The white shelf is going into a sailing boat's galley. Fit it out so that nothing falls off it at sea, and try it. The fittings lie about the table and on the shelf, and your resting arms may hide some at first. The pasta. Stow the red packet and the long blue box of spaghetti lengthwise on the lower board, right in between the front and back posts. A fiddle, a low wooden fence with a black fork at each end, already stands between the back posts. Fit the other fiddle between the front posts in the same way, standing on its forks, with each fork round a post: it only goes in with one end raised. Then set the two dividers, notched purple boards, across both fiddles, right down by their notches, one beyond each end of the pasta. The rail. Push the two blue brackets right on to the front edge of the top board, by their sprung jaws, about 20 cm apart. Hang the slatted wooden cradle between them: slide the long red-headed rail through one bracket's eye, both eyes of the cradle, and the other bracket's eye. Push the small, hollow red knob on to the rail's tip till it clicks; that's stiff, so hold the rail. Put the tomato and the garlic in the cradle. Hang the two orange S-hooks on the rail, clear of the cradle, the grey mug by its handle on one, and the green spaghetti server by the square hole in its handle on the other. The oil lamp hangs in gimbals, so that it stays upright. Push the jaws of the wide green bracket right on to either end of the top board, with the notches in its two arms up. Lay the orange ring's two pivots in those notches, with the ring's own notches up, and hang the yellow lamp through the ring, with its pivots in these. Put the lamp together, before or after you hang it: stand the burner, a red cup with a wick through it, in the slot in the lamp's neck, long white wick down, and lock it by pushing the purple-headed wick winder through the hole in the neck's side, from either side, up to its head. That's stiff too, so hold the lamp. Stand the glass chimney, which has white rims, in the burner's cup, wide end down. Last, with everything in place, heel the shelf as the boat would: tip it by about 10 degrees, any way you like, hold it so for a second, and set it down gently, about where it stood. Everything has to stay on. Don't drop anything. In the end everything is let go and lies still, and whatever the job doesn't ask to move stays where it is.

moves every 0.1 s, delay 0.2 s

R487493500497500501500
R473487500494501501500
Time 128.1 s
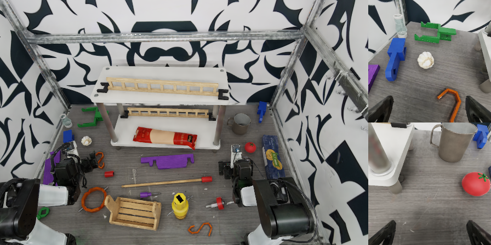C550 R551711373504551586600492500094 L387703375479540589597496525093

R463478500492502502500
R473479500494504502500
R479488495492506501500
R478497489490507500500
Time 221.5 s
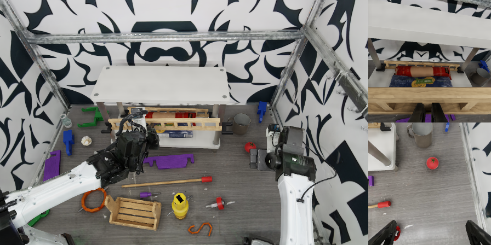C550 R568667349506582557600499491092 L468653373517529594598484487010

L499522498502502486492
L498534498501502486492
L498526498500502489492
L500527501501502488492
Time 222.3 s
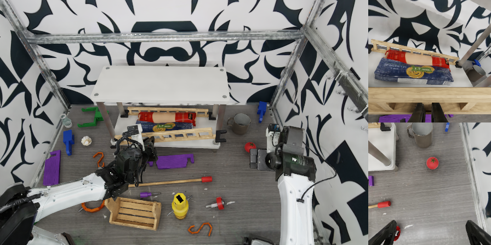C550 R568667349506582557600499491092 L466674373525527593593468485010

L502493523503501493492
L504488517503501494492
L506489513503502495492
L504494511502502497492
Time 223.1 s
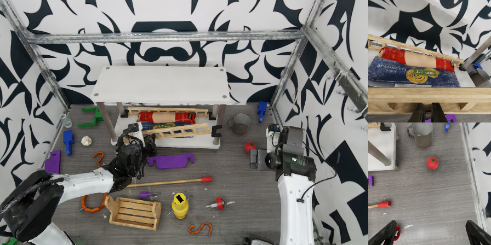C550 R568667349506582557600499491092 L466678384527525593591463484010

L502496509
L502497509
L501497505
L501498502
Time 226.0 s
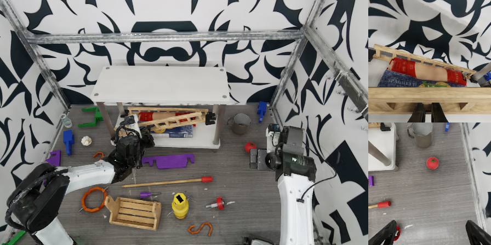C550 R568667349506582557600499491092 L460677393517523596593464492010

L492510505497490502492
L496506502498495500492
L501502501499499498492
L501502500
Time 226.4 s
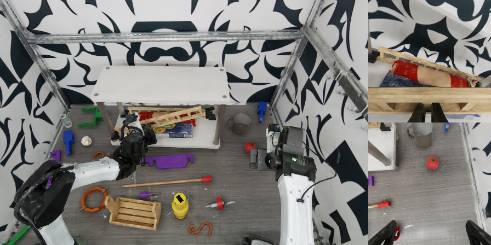C550 R568667349506582557600499491092 L460677396511523597593464498010

L500502500
L501502500
L501503500
L501503499
L500503500
L500503500
L500503500
L501503499
L501503499
L501503499
L500503500
L500503500
L501503499499501499492
L502504498499502498492
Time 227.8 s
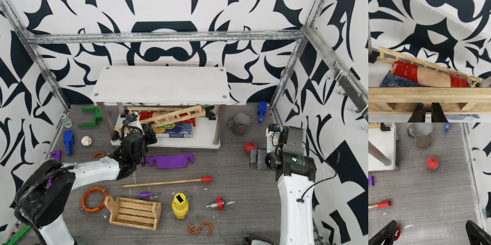C550 R568667349506582557600499491092 L460676396511522597593463498010

L502504498499502498492
L502504498
L502504498
L502504498500502500492
L501504498
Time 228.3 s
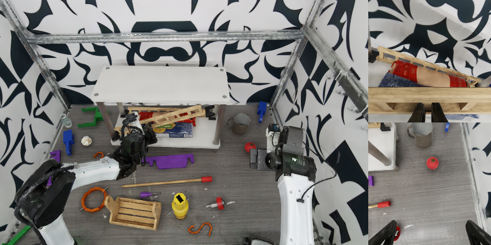C550 R568667349506582557600499491092 L460676396511522597593462498010

L501504498
L501504498
L502504498
L501504498
L502504498
L502504498
L502504497
L501504498
L501504498
L501504498
L502504497
L502504497
L502506497499503500492
L502508496499503500492
L503508496499503500492
L503507496499504500492
L502505497499502500492
L501504498
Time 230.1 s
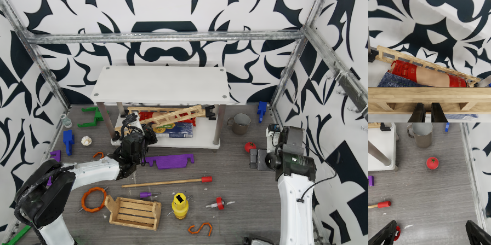C550 R568667349506582557600499491092 L460677396512522597592462497010

L502503498
L501504498
L502503498
L502503498
L502503498
L502503498
L502503498
L502503498
L502503498
L502503498
L502503498
L501502498
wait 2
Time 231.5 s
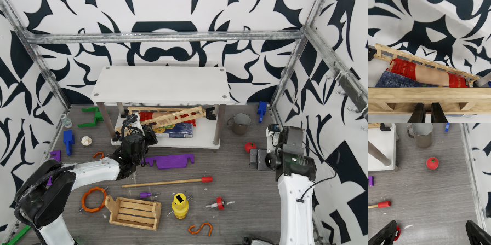C550 R568667349506582557600499491092 L461678395514524596592462496010

hold
L499498500
L499498500
L499498500
L498498500
L498498500
L498498500
L497495501503498501492
L496492501505497503492
L497497502505497506492
L498503502505497509492
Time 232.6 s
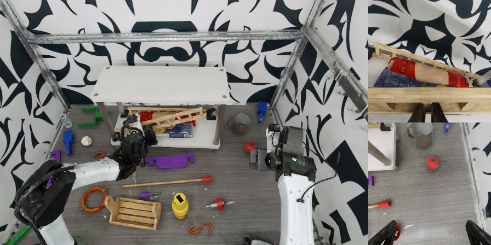C550 R568667349506582557600499491092 L461678395515523596592462495010

L498509504504497512492
L498514504504497514492
L499518504503497516492
L499520503503497517492
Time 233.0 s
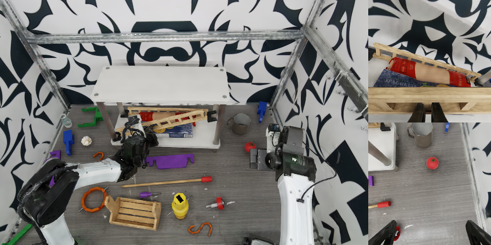C550 R568667349506582557600499491092 L462680395513523597594467495010

L499523503503497518492
L498523503502497519492
L498524503502497519492
L499524502502497519492
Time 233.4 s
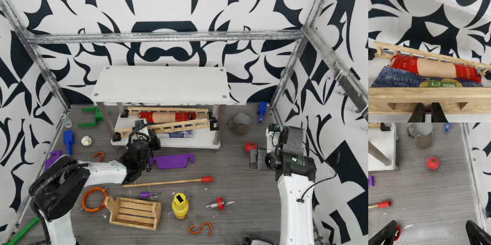C550 R568667349506582557600499491092 L464687395509523597598481495010

L498523502502497517492
L498520502502497514492
L497514502502498511492
L497512502501498507492
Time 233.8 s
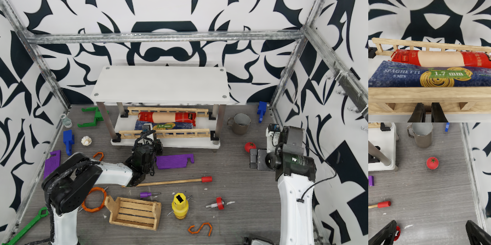C550 R568667349506582557600499492092 L464695395506523597600495495010

L497511502501498505492
L497512502501498504492
L497512502501498504492
L497513501499499502492
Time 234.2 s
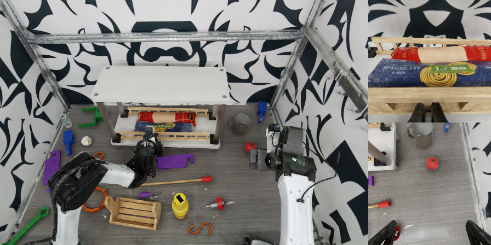C550 R568667349506582557600499492092 L465697395505522597600499495010

L498515501497500501492
L498515501496500500492
L498514501496500500492
L498514501496500501492
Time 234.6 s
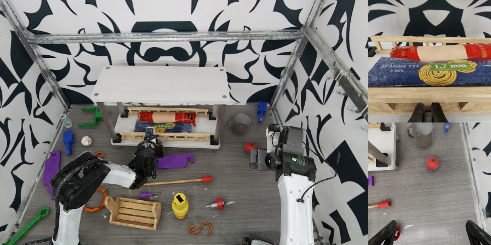C550 R568667349506582557600499492092 L465698395505522598600499495010

L498513501496500501492
L498513501496500501492
L498514501496500501492
L498513501496500501492
L498513501496500501492
L498513501496500501492
L498513501497500502492
L498513501497500502492
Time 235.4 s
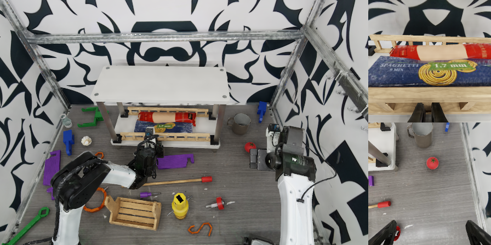C550 R568667349506582557600499492092 L465698395505522597600498495010

L498512501497500502492
L498510501497500501492
L498510501497500501492
L498510501497500501492
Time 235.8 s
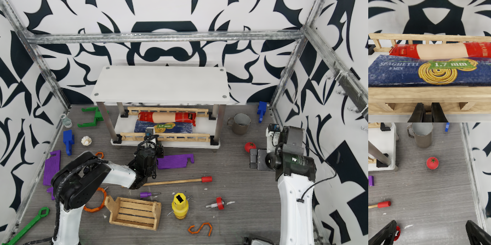C550 R568667349506582557600499492092 L465699395505523597600499495010

L498510501497500501492
L498510501497500501492
L498510501497500501492
L498509501
L498509501
L498508501
L498507501
L498506501
L498506501
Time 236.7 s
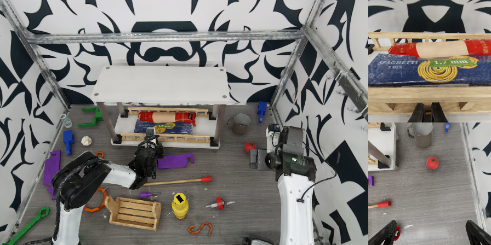C550 R568667349506582557600499492092 L465700395506524597600500494010

L498506501
L498505501
L498505501
L498505501
L498505501
L498505501
L498505501
L498505501
L498504501
L498504501
L498504500
L498504500
L498504500
L498504500
L498504500
L498504500499499499522
L498504500499499499522
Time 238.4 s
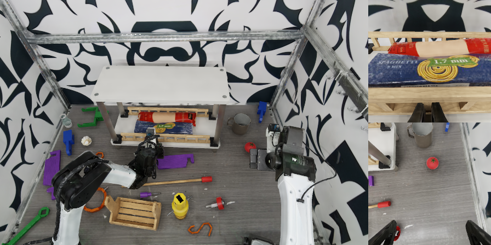C550 R568667349506582557600499492092 L465700395505524597600500494010

L498503499499499501516
L496505497499498505500
L496505497499497506500
L495505498499497506500
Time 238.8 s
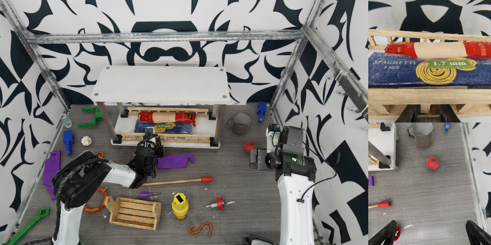C550 R568667349506582557600499492092 L466700396508524597600494493029

L495504498499497506500
L496505497499498506500
L496505497499498506500
L496505497499497506500
L495505497499497506500
L495505497499497506500
L496505497499498506500
L496505497499498506500
L496505497499498506500
L495505497499497506500
L495504497499497506500
L495505498499497506500
L496505497499498506500
L495501483499497506500
L494497468499497506500
L494497468499497506500
L488489462496495507500
L486477462495493508500
L471459462491489507507
L459451464488486507507
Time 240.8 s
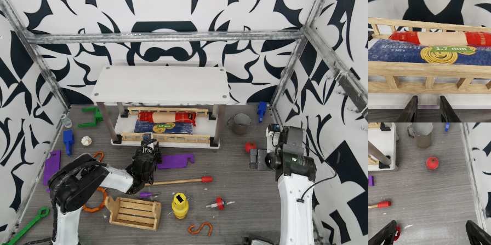C550 R568667349506582557600499492092 L463702387507531595600493494030

L450461466487487507507
L448478465487489509500
L447493466486491511500
L461502473489494512500
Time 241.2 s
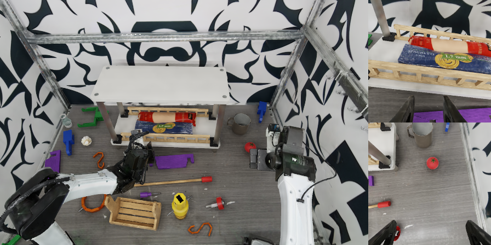C550 R568667349506582557600499492092 L454687379501540592599488505039

L463502472491496511500
L463500471492498510500
L456497468493498509500
L467492477496499508500
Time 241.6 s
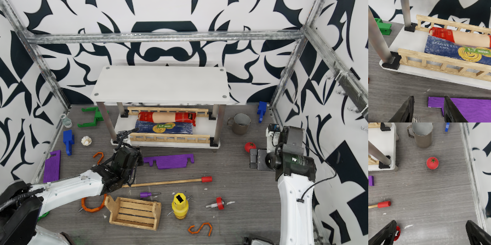C550 R568667349506582557600499492092 L442690372494552585599492512039

L469494477497500508505
L467500475495501508505
L458503471494501508500
L469498478497502508500
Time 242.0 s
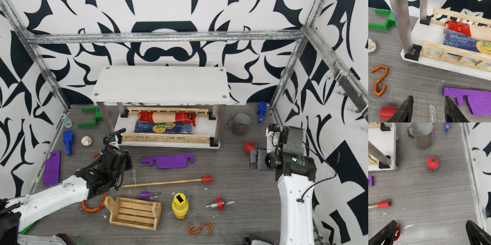C550 R568667349506582557600499492092 L432690366492558581598491516044

L471499478497503508500
L470504477496504509500
L461507473495504510500
L471502479497504510500
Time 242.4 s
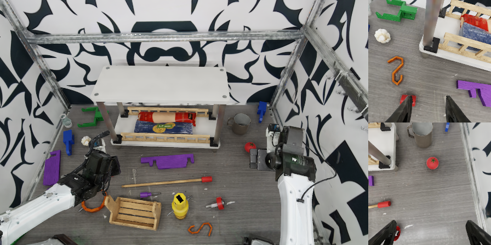C550 R568667349506582557600499492092 L422691360491562578597488520044

L474503480497506510500
L472507479496506510500
L462510475495505510500
L473506480496506511500
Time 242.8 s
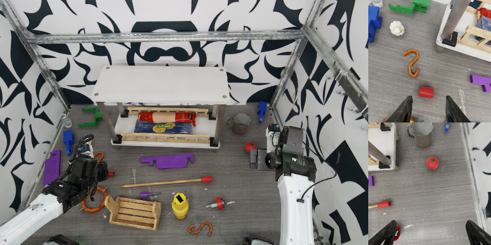C550 R568667349506582557600499492092 L411693355490566575596488523044

L476506481496507511506
L474510480495508511506
L464513476495506510500
L475509482496507510500
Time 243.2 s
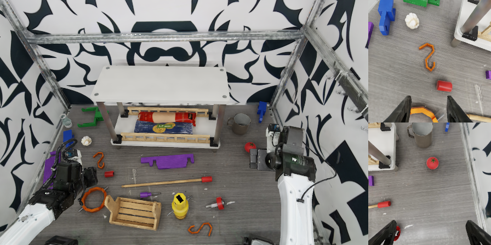C550 R568667349506582557600499492092 L401696349489569571596488527049

L480509483496509510500
L478511483495510510500
L467514479494508511500
L477509484495509511500
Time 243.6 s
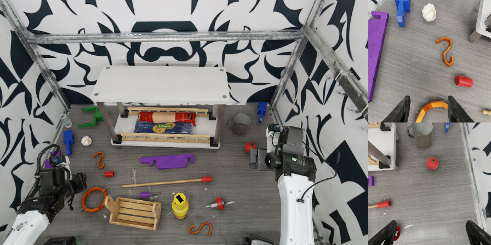C550 R568667349506582557600499492092 L391700344487573568595488530049

L480510486495511511500
L478512486494511510500
L470515483493508510500
L479513486494509510500
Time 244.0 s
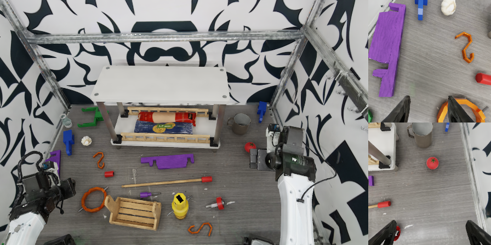C550 R568667349506582557600499492092 L380702339485575565593490534049

L485510490495511511500
L486507492496511511500
L484506493496509511500
L485504495496509512500
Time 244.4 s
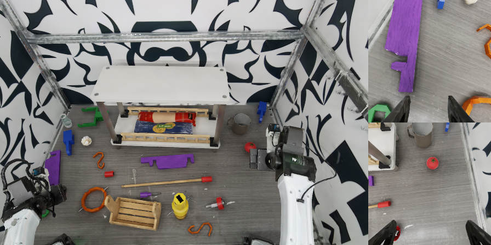C550 R568667349506582557600499492092 L373707335485579559593490536049

L487501497497509512500
L488498499498509512500
L488497500498508512500
L489497500498508512500
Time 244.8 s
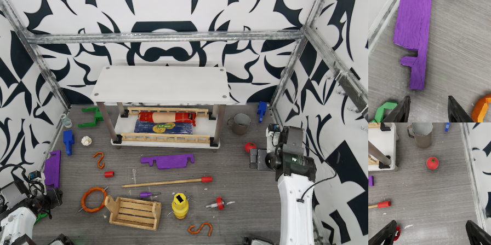C550 R568667349506582557600499492092 L369711332485581556592491537049

L488495501499508512500
L487495501499508512500
L489494502499508512500
L492492503499509512500
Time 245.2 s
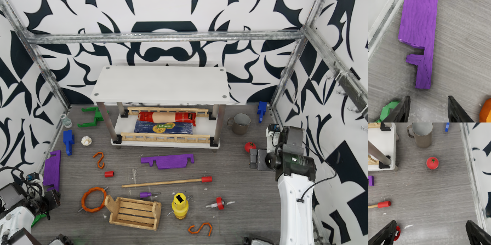C550 R568667349506582557600499492092 L367712331485582555592491538049

L493491504500509512500
L494491504500509512500
L494491504499508512500
L494491504499508512500
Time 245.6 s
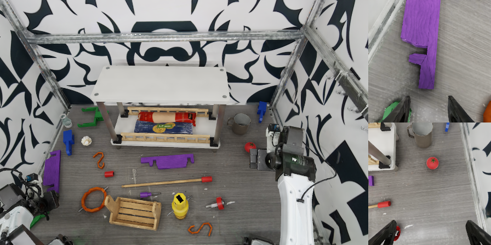C550 R568667349506582557600499492092 L367713330485582555592491538049

L494491504499508512500
L494491504499508512500
L494491504499508512500
L494491504499508512500
L494492503499507511500
L496494502499506509500
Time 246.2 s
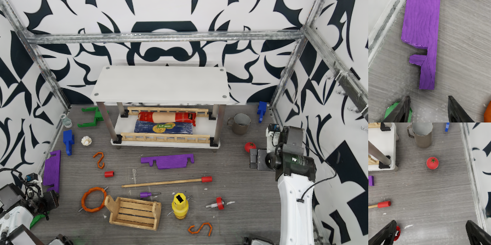C550 R568667349506582557600499492092 L366712331484582555593493536049

L497497501499504506500
L498499500499503505500
L499499500499503504500
L499499500499503504500
